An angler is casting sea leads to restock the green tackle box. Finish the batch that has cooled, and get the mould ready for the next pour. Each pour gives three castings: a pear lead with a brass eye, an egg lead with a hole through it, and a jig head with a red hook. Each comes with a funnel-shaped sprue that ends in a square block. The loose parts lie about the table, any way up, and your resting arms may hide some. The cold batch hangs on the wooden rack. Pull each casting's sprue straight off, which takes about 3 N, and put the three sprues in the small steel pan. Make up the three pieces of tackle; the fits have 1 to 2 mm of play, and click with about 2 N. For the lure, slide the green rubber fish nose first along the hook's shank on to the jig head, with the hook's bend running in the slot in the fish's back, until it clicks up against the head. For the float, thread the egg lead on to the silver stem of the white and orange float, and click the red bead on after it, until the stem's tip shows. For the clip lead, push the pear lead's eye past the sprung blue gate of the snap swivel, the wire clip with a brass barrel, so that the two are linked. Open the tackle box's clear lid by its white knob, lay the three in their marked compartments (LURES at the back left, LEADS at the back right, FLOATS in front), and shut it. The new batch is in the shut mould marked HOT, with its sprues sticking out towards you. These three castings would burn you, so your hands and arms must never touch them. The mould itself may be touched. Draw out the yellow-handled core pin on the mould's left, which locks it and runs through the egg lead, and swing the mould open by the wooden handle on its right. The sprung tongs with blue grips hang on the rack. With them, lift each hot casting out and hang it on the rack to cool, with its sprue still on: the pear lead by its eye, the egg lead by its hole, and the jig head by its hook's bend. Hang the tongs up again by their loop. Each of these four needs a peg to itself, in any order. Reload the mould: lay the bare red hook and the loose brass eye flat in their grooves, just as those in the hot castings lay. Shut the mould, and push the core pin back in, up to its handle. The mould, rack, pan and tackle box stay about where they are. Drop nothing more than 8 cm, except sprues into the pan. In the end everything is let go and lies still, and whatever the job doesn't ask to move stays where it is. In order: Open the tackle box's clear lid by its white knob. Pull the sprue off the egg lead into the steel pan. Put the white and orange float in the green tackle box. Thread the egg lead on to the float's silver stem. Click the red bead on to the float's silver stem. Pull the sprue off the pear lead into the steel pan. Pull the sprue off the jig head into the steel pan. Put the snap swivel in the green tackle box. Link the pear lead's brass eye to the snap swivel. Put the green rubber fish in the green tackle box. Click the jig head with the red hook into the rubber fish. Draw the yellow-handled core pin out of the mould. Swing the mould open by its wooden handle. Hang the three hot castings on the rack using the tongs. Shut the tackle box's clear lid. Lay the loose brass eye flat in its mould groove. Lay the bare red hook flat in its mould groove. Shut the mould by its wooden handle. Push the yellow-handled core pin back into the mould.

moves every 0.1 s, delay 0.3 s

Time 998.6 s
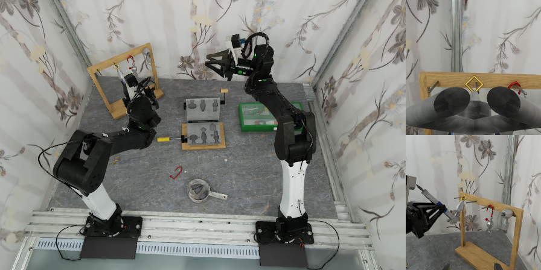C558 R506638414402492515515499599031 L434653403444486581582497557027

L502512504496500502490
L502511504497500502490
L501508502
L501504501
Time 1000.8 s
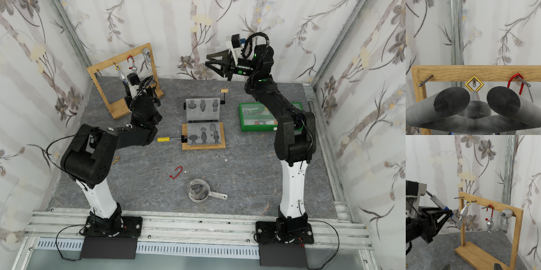C558 R506638414402492515515499599031 L433658407442488580581500559027

L498499503
L499499503
L499499502
L499499502
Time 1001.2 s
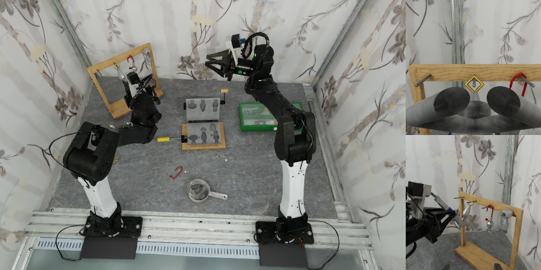C558 R506638414402492515515499599031 L432659409441488580580501559027

L499499502
hold
hold
hold
hold
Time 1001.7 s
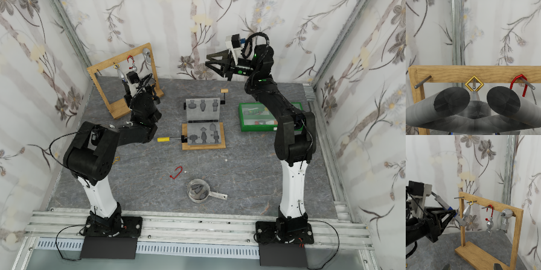C558 R506638414402492515515499599031 L432658410441488580580500560027

L500501500499499500509
hold
hold
hold
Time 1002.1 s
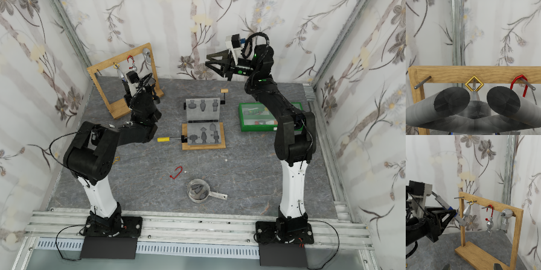C558 R506638414402492515515499599031 L432658410441488580580501560027

hold
hold
hold
hold
